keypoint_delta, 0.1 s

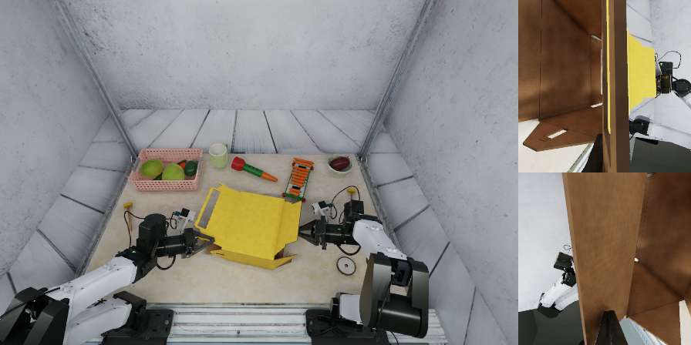R 125 700 371, -94 25 21, 25 97 -5, 0. L -152 736 356, 89 34 30, 38 -92 -9, 2. Camera 875, 0 75 66, 100 -1 0

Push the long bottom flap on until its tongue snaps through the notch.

R506510502500499500499499500 L500499501496506504500498504
